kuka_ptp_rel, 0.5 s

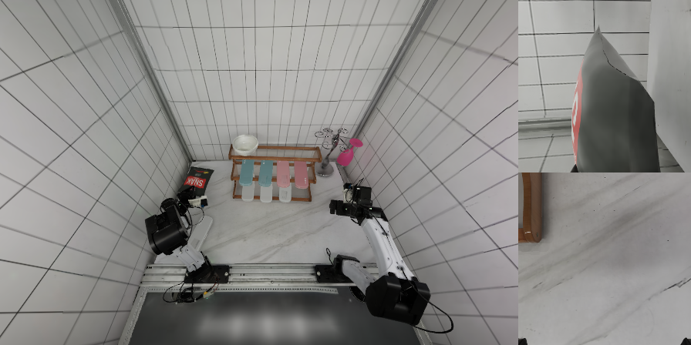R joints -11 58 48 -45 -3 -4, 265 -347 163, 56 -7 -82, -12 -99 0, 91. L joints 34 98 28 61 44 96, 387 428 148, 98 -17 -11, -11 1 -99, 27. Camera -127 61 889, 65 0 -76, 0 -100 0

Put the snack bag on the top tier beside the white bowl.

R: GRIP(91.3)
L: PTP_REL {A1 -4.16, A2 -35.69, A3 -8.90, A4 -24.57, A5 -6.22, A6 -1.96}
L: GRIP(25.2)
